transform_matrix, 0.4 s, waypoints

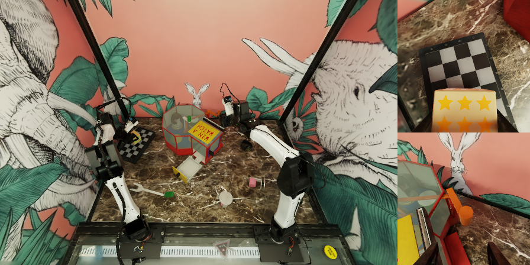R 522 -78 256, 79 35 -50, 40 -92 0, 54. L 498 456 95, 50 -32 -81, -58 -81 -4, 55. Camera -122 58 874, 65 0 -76, 1 -100 1
right matrix: 0.461 0.397 0.794 0.522 0.195 -0.918 0.345 -0.078 0.866 -0.004 -0.500 0.256; gripper: 0.054
left matrix: 0.644 -0.580 0.499 0.498 -0.486 -0.814 -0.319 0.456 0.591 -0.037 -0.806 0.095; gripper: 0.055

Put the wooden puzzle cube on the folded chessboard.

right matrix: 0.461 0.396 0.794 0.522 0.195 -0.918 0.344 -0.079 0.866 -0.004 -0.501 0.256; gripper: 0.055
left matrix: 0.646 -0.582 0.493 0.494 -0.460 -0.813 -0.358 0.452 0.609 0.005 -0.793 0.093; gripper: 0.044
